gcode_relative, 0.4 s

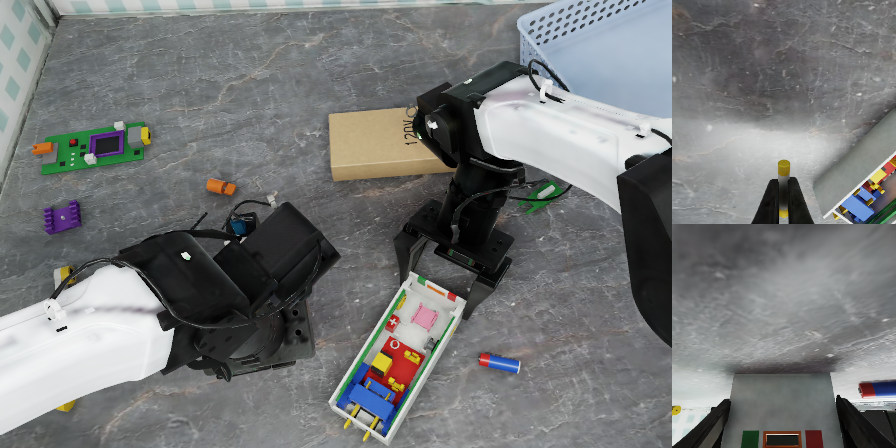R 275 -33 32, -47 26 -85, -49 -87 0, 72. L 197 137 81, 21 -3 -98, 20 -98 7, 7. Camera -1 5 713, 47 11 -88, 6 -99 -9

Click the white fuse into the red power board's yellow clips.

T1 G91 G1 X0.0 Y0.0 Z0.0 A0.0 B0.0 C0.0 S62.0
T2 G91 G1 X-4.6 Y-51.0 Z-1.3 A-0.6 B-2.9 C-15.9 S0.0
